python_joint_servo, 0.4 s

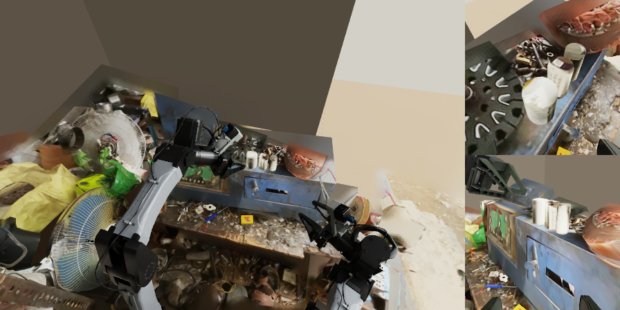R joints -41 43 20 33 -78 7, 246 -229 289, 80 60 4, 60 -80 4, 57. L joints -19 104 110 -48 41 30, 410 -28 338, 32 -80 -50, -93 -37 1, 75. Camera -102 -25 902, 68 1 -73, -2 -100 -3
right.servo_j([-0.722, 0.758, 0.351, 0.578, -1.357, 0.129])
right.gripper.move(0.057)
left.servo_j([-0.331, 1.821, 1.927, -0.833, 0.719, 0.517])
left.gripper.move(0.075)

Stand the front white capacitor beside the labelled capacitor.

right.gripper.move(0.058)
left.servo_j([-0.315, 1.820, 1.921, -0.841, 0.728, 0.540])
left.gripper.move(0.076)
